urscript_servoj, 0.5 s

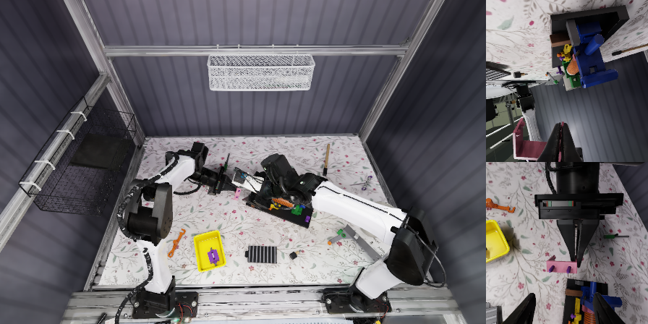R joints 45 91 73 -27 -9 -30, 299 35 195, 37 61 -70, 93 -29 24, 60. L joints -12 112 85 -55 61 -80, 344 79 142, -13 -86 -49, 92 -29 27, 4. Camera -123 62 872, 63 -1 -78, -2 -100 0
servoj([0.7820, 1.5915, 1.2790, -0.4644, -0.1610, -0.5264]) # right
rq_move(95) # right
servoj([-0.2131, 1.9559, 1.4771, -0.9671, 1.0671, -1.3885]) # left
rq_move(244) # left

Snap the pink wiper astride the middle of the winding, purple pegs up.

servoj([-0.2208, 1.9594, 1.4919, -0.9738, 1.0867, -1.4094]) # left
rq_move(255) # left
